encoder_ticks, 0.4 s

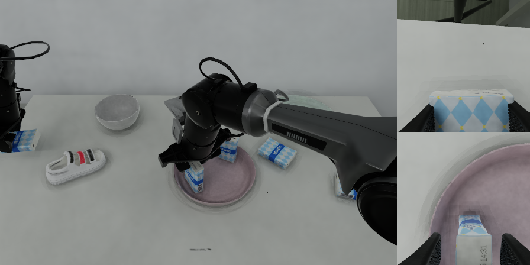R joints 40 127 -104 -5 54 15, 393 39 69, 27 15 -95, 48 -88 -1, 44. L joints 10 132 -111 19 67 -91, 466 450 63, 2 30 -96, 99 10 6, 48. Camera 15 26 527, 71 0 -70, 0 -100 0
2508,3490,864,1989,2659,2221,44,2164,3546,782,2260,2808,1016,48

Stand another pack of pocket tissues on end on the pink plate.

2509,3488,864,1989,2661,2221,62,2145,3423,861,2178,2810,1033,28
